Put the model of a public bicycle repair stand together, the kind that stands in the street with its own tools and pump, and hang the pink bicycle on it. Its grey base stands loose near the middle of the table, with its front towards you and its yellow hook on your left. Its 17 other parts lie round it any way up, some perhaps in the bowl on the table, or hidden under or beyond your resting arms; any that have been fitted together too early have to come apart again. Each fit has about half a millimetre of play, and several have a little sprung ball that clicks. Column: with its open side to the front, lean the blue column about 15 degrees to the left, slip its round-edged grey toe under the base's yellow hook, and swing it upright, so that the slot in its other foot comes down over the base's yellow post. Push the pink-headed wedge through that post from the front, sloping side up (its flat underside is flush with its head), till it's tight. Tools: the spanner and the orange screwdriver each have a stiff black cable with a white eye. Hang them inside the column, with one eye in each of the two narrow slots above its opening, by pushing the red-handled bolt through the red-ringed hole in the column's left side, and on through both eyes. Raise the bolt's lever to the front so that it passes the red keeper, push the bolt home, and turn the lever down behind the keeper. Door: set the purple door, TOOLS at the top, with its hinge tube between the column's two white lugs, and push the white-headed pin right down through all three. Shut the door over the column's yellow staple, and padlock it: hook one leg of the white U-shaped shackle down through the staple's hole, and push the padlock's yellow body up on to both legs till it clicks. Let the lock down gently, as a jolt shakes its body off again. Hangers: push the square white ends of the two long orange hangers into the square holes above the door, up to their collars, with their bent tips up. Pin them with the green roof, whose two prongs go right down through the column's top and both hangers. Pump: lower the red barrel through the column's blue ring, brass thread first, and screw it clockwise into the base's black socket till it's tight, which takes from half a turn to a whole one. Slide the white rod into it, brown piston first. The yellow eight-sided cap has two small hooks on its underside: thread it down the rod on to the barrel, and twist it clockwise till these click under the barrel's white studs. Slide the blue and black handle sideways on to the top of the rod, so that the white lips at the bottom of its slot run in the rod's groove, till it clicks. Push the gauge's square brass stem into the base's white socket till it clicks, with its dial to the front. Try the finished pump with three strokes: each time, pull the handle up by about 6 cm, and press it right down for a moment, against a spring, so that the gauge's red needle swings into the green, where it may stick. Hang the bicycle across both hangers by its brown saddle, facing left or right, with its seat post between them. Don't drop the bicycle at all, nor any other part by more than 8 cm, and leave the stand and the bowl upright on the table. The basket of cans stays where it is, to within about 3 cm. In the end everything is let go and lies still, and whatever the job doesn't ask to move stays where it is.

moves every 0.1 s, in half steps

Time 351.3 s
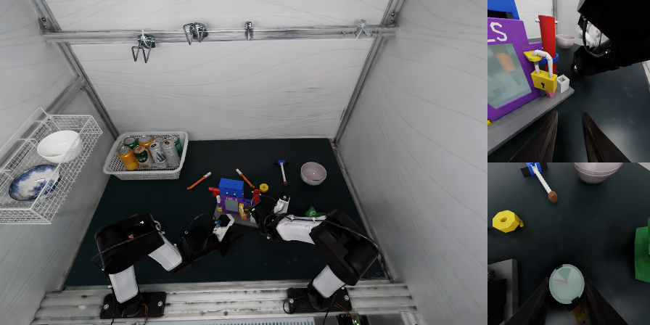C550 R536715361531571563590500456043 L495705341579527555559489420033

R509500493
R507502493
R505502495
R503502495
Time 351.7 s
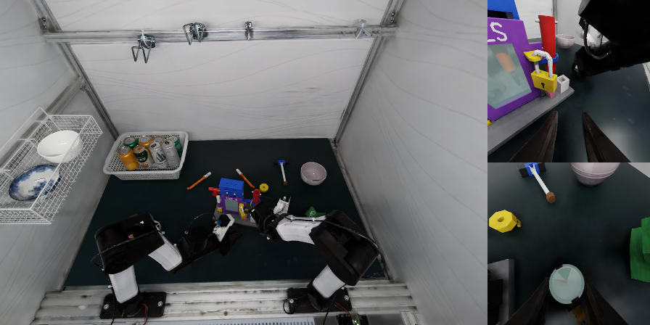C550 R537715360533570563589498455043 L495705341579527555559489420033

hold
hold
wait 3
R499500506503500504490
R497500510506500503490
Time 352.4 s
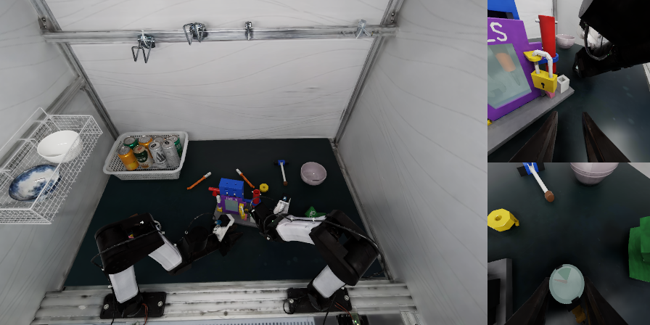C550 R538715360534571562589497455043 L495705341579527555559489420033

R495508509505500503490
R493514507504498501490
R497516505
R498516502502498498490
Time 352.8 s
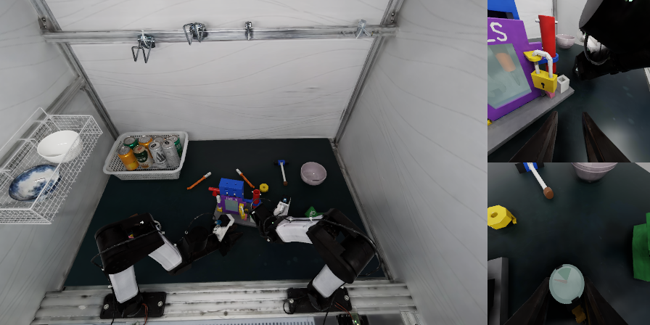C550 R538717360533570563589497455043 L495705341579527555559489420033

R497508505
R497504505
R497506505
R496506503
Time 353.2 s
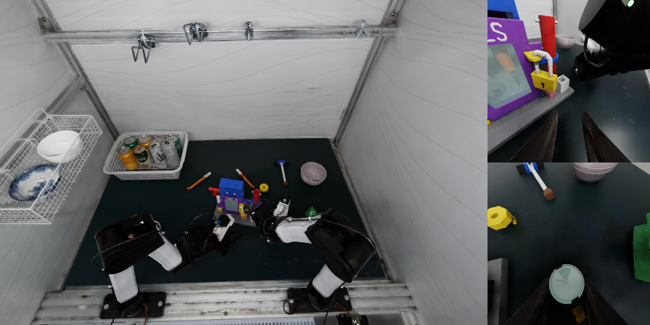C550 R538717360534569564589498455043 L495705341579527555559489420033

R496506503
R496506503
R498506500
R498506500
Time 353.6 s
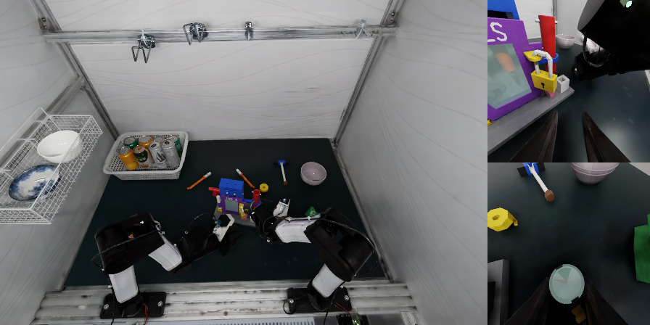C550 R538717361534569564589498455043 L495705341579527555559489420033

R498506498
R498506498
R499506496
R499506496
R499506496
R499506496
R499506496
R499504496
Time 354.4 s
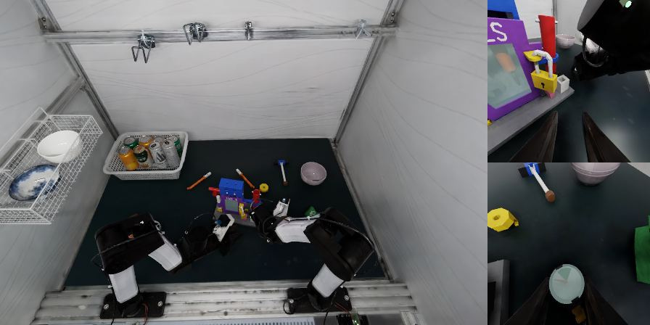C550 R537717361534568565590498455043 L495705341579527555559489420033

R502504498496500503519
R504504497496502503519
R506508483488502500514
R508510469482500498500
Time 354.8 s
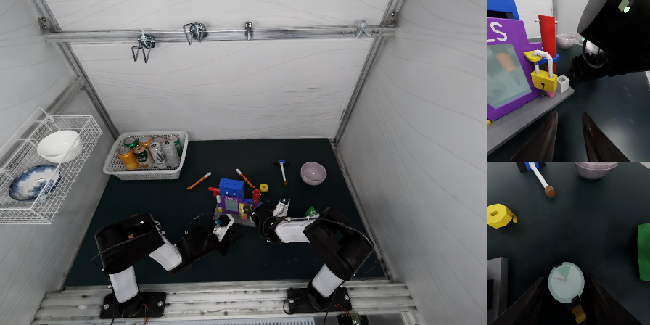C550 R537718360533570564590498456061 L495705341579527555559489420033

R504506459468502504500
R505500451459502508500
R501490451450504517500
R498480458445506524500
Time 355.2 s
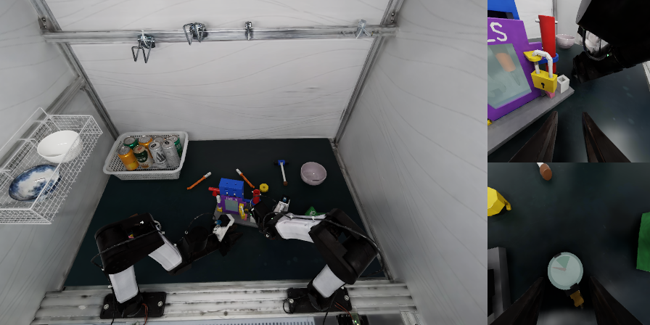C550 R536718357529579554590497456061 L495705341579527555559489420033

R500474470444510530500
R497468480446512534500
R497464490448512535500
R497468492448512535500
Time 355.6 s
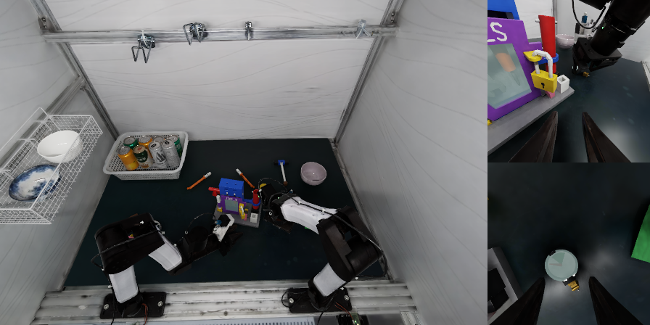C550 R536715355515596525586500449061 L495705341579527555559489420033

R499474490446510534500
R500476488446510534500
R501474490446508534500
R501470494446508534500
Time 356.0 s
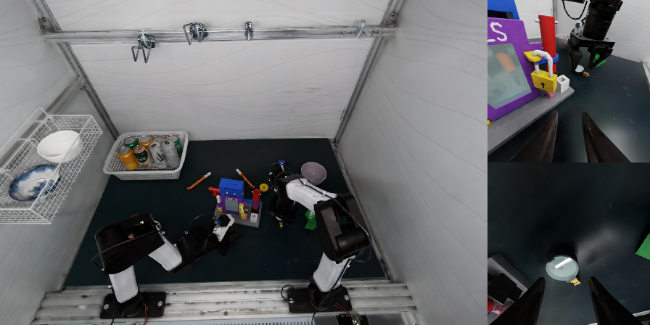C550 R536714356498600498582500442061 L495705341579527555559489420033

R504472499448510533500
R506472501452510533500
R509476505459510528500
R509480509465508523500
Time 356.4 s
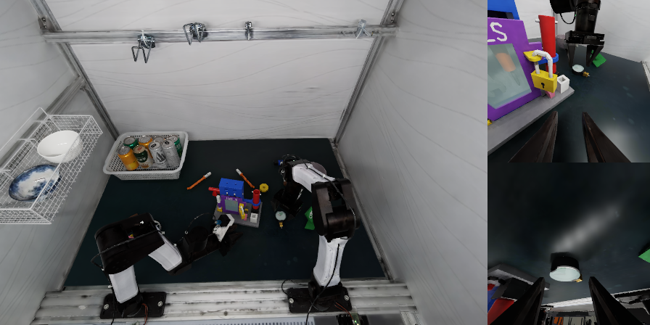C550 R537713360482595476577499436061 L495705341579527555559489420033

R507482509474506518500
R507482507482504513500
R506480499489502506500
R506478497494500503500
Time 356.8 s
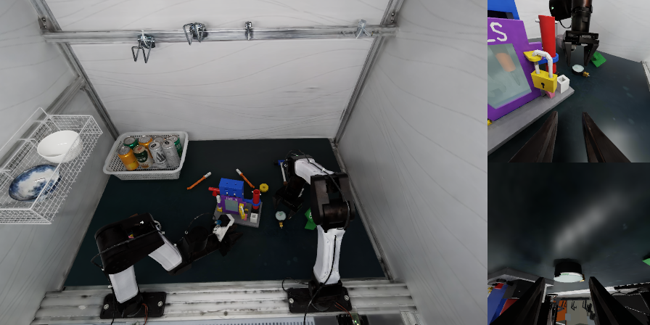C550 R537714361475592469576499435061 L495705341579527555559489420033

R505478495
R506480497
R506480499
R508480499
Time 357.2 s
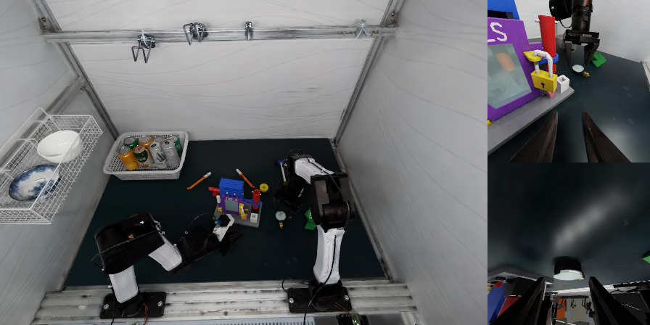C550 R537713361474591468576499435061 L495705341579527555559489420033

R508484499
R506488499
R504492499
R502494502
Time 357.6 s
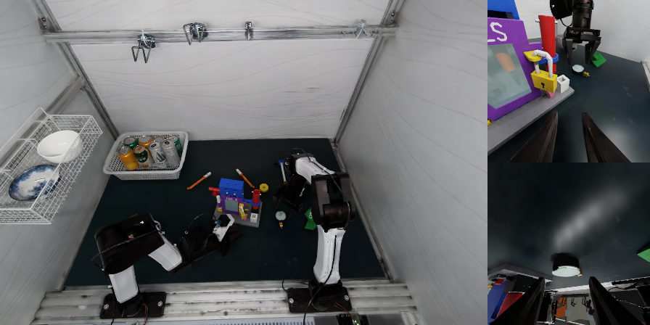C550 R538712361474591467576498435061 L495705341579527555559489420033

R503496504
R503496504
R503496504
R500496502
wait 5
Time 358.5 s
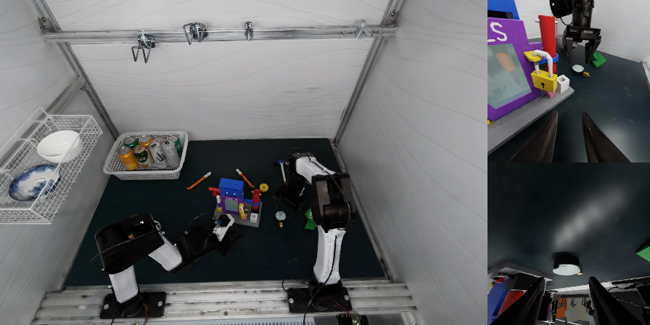C550 R538711361474591468576498435061 L495705341579527555559489420033

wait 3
R494512503502500500500
R489520508506500499500
R486530500504500497500
R486540490500500498500
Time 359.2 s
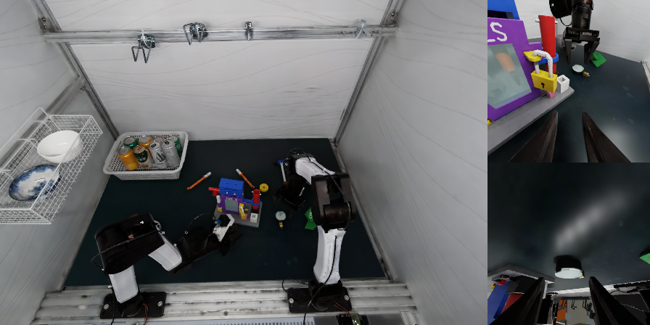C550 R537713361475592469576499435062 L495705341579527555559489420033

R486536484496498499500
R488530486
R493524491
R493522491
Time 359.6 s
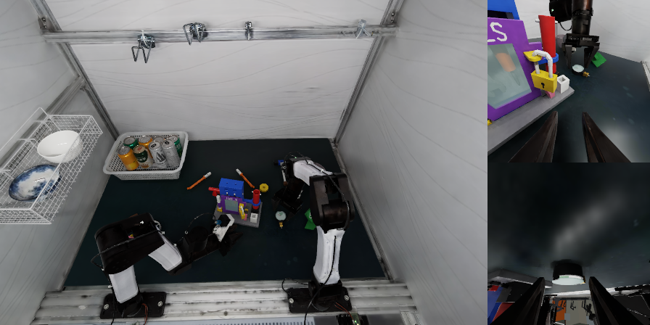C550 R536715360475592469576499435062 L495705341579527555559489420033

R495518493
R495516493
R495516491
R495516491
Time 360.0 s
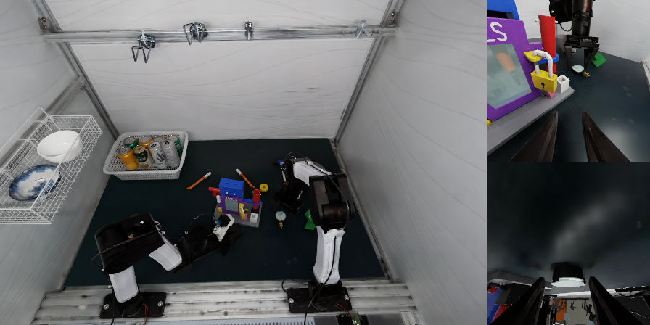C550 R536716360475592469576499435062 L495705341579527555559489420033

R495512493
R497510496
R500508498496500499492
R500508498496500499492
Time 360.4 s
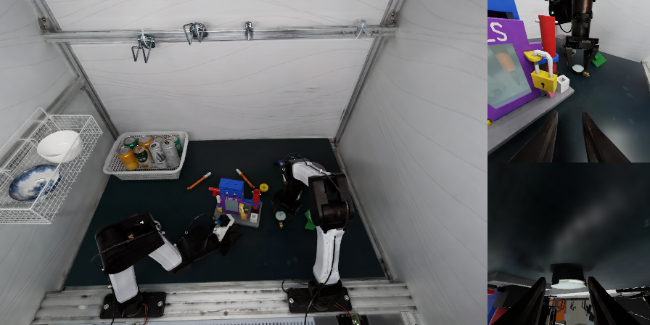C550 R536717359475592469576498435056 L495705341579527555559489420033

R500506498496500501484
R500504498498500500484
R500502500498500500484
R500500500500500500484
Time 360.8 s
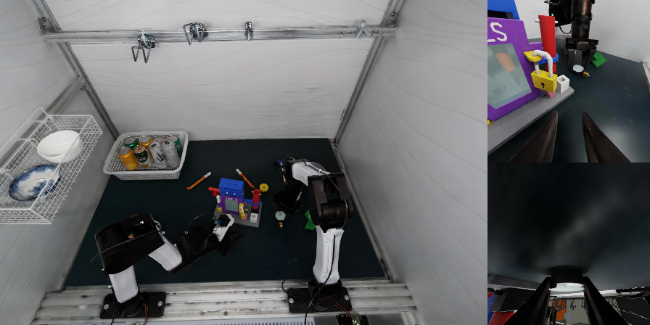C550 R536717359476591468576498435044 L495705341579527555559489420033

R500500500500500500492
R500500500500500500492
R500500500500500500492
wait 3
R504494497498502498490 L491524495507510519500
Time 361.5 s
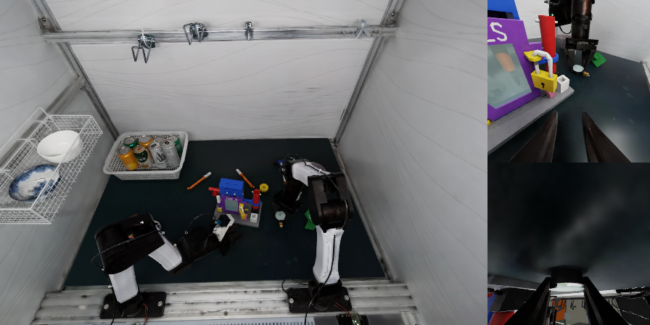C550 R536717359476591468576498435044 L495705340579527555559489420033

R509488493495502497490 L483546492513518539500
R506476501501502496490 L469552494526528557500
R501466508507502495490 L457546498534536568500
R494454513525502491490 L449518513544540569500
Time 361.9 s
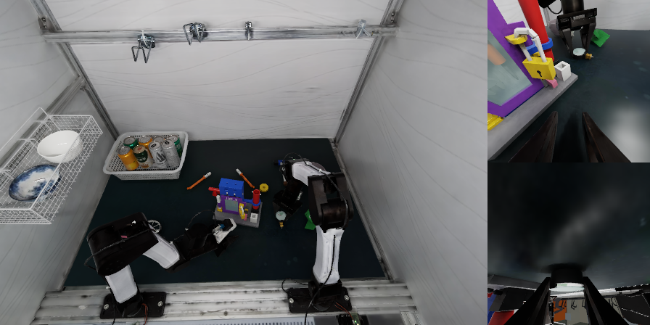C550 R536717359477591467576496435044 L491710340577538551552508415033

R486442512539502487490 L448502521548544568500
R471426498556502482490 L455492528544542559500
R462422489566502483490 L463490527539540551500
R452426488577502485490 L474496518529532538500
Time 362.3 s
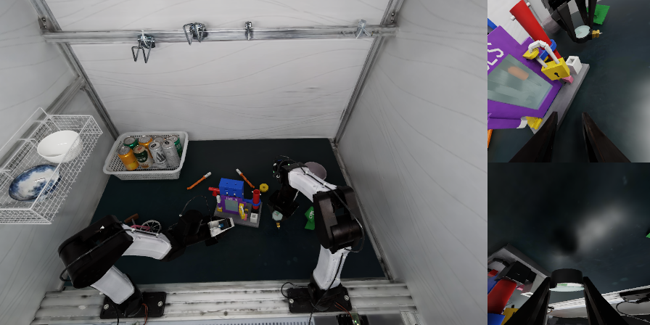C550 R532709356485598485577502437044 L483707347573547550532541415033

R445428495581504489490 L484496512520524528500
R441430512586506496490 L492498503510518517500
R439428525587508502490 L498496500505512509500
R447432538584510511490 L502492500503508504500
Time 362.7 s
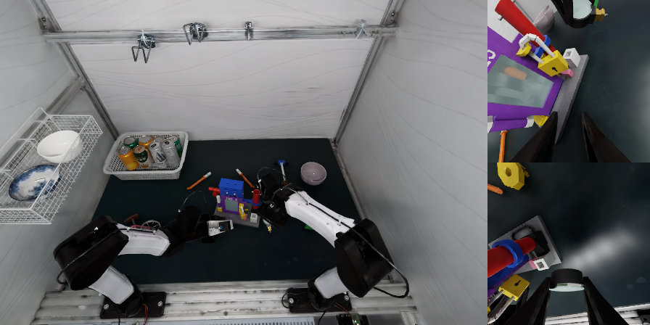C550 R521700349490597523582522447044 L480708348571552548519550416033

R452434545581512513490 L504490499502506500500
R460438550577514516490 L504488501
R462436550575516518490 L504486501
R468436549571516520490 L504488501
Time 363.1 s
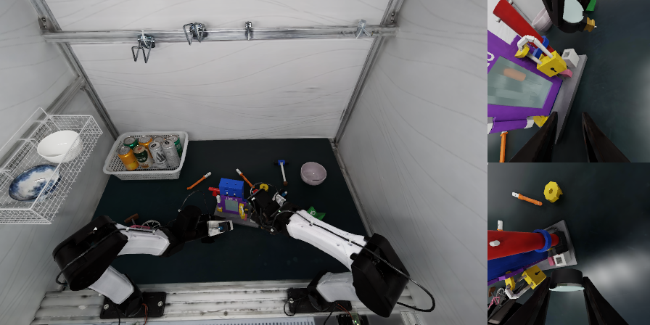C550 R515697350488586550581538455044 L481707348572552547518551416033

R472432548570516523490 L504492501
R476432548568516523490
R478430545566516523490
R478430543564516524490
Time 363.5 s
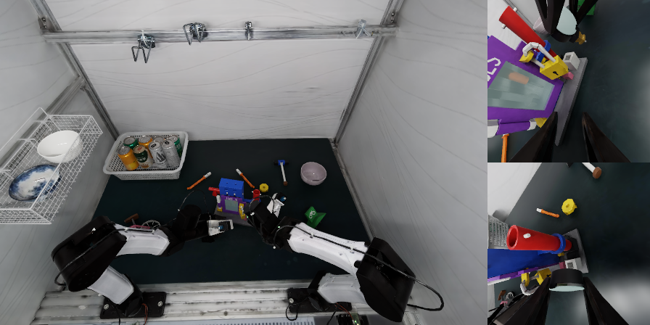C550 R512696353486571569579550464044 L481706348573551546518551416033

R479428539562516526490
R483426537560516526490
R487426534558516526490
R488428532556514525490
